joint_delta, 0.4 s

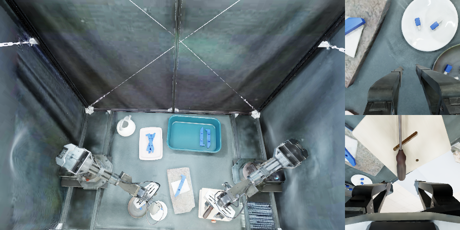R joints 33 -17 32 7 54 162, -209 -191 173, -28 23 -93, -65 -76 1, 46. L joints -22 4 33 7 32 18, -135 103 66, -7 -35 -94, -70 69 -20, 18. Camera -219 19 1258, 45 -1 -89, 2 -100 2

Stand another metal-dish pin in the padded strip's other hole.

L435570400518694543499
